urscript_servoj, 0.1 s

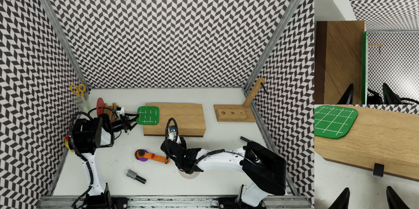R joints 61 97 49 2 41 31, 285 -6 95, 82 14 -55, 21 -98 5, 55. L joints 4 120 42 72 68 -83, 411 181 106, 44 -90 -5, 1 -5 100, 45. Camera -119 57 879, 63 1 -77, 0 -100 -2
servoj([1.0733, 1.6890, 0.8481, 0.0353, 0.7201, 0.5453]) # right
rq_move(107) # right
servoj([0.0772, 2.0989, 0.7396, 1.2653, 1.1861, -1.4547]) # left
rq_move(135) # left

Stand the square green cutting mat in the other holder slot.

servoj([1.0947, 1.7990, 0.8519, 0.0882, 0.9252, 0.7734]) # right
rq_move(106) # right
servoj([0.0767, 2.0989, 0.7396, 1.2633, 1.1861, -1.4547]) # left
rq_move(133) # left
